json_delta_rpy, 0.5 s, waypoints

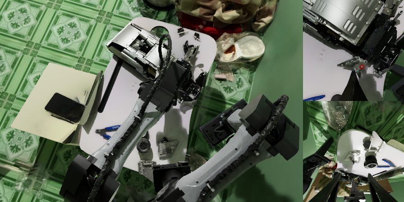R -1 -21 107, 30 -16 -94, 46 89 -1, 60. L 217 -140 72, 27 -24 -93, -61 -79 2, 0. Camera 59 5 799, 20 -13 -97, -54 -84 0

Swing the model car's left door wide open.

{"right": {"position": {"x": 0.0, "y": 0.2, "z": 0.1}, "rotation": {"roll": 0.1, "pitch": 0.0, "yaw": 0.0}, "grip": 0.64}, "left": {"position": {"x": 2.8, "y": 9.1, "z": 62.7}, "rotation": {"roll": 1.2, "pitch": -0.9, "yaw": 0.0}, "grip": 0.65}}
